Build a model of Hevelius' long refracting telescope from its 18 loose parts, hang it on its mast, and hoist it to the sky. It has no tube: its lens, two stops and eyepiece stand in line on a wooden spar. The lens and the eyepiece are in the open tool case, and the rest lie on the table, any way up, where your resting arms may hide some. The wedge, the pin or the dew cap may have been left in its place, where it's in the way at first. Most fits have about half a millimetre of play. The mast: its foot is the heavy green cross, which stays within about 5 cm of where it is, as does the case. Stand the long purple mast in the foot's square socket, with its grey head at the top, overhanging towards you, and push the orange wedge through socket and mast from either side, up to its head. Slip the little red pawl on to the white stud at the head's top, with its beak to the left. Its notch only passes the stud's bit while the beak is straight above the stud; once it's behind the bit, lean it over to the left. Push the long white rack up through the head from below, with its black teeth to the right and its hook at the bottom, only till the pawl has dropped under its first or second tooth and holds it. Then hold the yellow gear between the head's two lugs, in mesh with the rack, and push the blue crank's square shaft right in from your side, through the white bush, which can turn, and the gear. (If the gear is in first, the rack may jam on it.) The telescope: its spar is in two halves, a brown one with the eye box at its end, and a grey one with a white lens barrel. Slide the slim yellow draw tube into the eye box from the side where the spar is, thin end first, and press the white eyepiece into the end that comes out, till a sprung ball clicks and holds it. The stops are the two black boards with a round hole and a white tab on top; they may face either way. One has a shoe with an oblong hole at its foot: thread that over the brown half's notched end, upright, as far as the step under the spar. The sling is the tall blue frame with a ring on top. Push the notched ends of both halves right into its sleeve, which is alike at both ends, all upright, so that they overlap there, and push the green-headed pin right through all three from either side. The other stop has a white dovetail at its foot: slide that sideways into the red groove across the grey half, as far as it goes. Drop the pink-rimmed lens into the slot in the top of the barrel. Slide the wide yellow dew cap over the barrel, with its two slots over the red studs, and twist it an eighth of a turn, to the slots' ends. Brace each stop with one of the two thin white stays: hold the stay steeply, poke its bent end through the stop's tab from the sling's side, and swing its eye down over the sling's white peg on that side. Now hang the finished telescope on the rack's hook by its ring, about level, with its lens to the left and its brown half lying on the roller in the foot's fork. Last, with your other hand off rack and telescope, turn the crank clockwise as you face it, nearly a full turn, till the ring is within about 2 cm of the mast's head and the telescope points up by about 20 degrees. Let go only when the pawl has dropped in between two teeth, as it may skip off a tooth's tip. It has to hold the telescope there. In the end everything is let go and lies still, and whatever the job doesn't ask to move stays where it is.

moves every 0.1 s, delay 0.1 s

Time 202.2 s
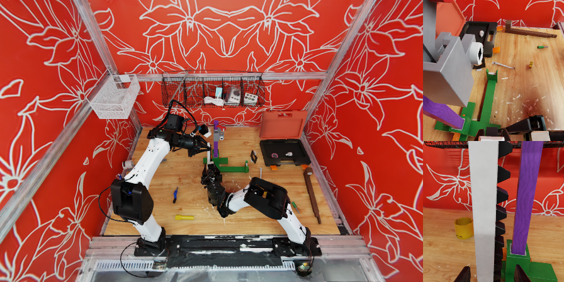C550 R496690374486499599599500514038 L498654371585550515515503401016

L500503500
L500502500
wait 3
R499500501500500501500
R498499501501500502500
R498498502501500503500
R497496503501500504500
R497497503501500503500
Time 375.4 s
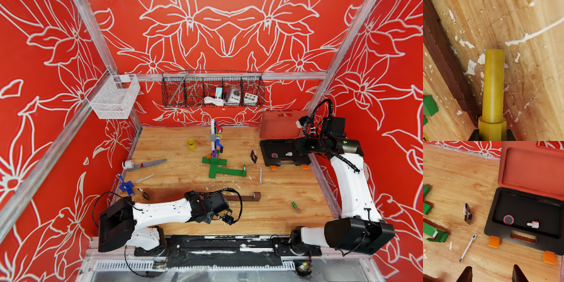C550 R593650375478572566596502529035 L502710326518584551463554424024

L575479538534495456490
L573477533530496454490
L566474526523498458490
L561472519518498463490
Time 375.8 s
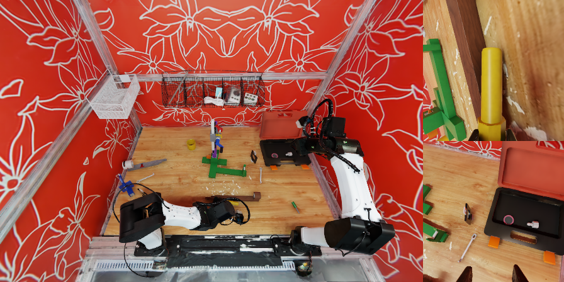C550 R593650375478572566596502529035 L519715334536562569481578440024

L545468514514499470490
L530464509510498476490
L521463508508498480490
L516467507507497483490
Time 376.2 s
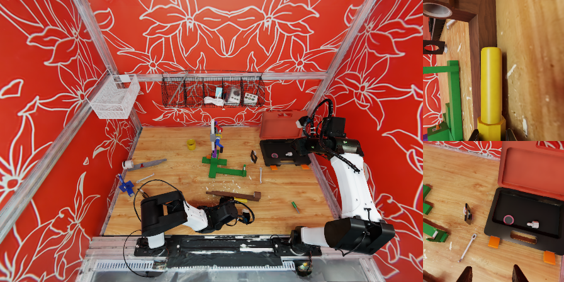C550 R593650375478572566596502529035 L526714336544552573490583446024

L514470506506497485490
L513472506505497486490
L511475505504498487490
L511478504503499488490
